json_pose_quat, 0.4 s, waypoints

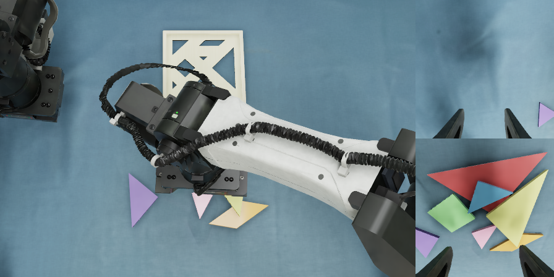R 185 0 50, -4 -5 -100, -5 -100 5, 76. L 283 235 97, 8 -1 -100, -9 -100 0, 46. Camera 2 1 853, 30 -1 -96, 0 -100 1
{"right": {"position": [0.185, 0.000, 0.050], "rotation": [0.027, 0.999, -0.026, -0.021], "gripper": 0.076}, "left": {"position": [0.283, 0.235, 0.097], "rotation": [0.002, 0.998, -0.046, 0.039], "gripper": 0.046}}

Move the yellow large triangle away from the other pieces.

{"right": {"position": [0.205, -0.040, 0.034], "rotation": [0.000, 0.994, 0.112, -0.003], "gripper": 0.077}, "left": {"position": [0.283, 0.236, 0.097], "rotation": [0.006, 0.998, -0.043, 0.045]}}
